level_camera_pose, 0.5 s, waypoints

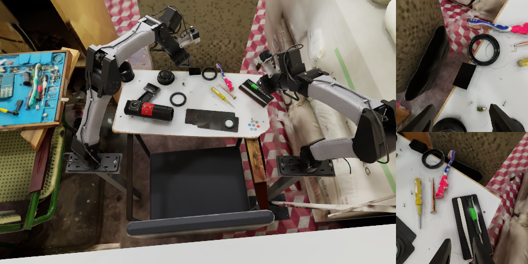R 232 780 582, -35 75 56, 85 0 53, 28. L -73 812 728, 44 89 16, 46 -6 -89, 67. Camera 908, -2 90 43, 100 2 0
R558695396465575556585500553028 L482703432544589516546494411067

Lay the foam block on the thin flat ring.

R558695396465575556585500553027 L489711434554584506514498401068
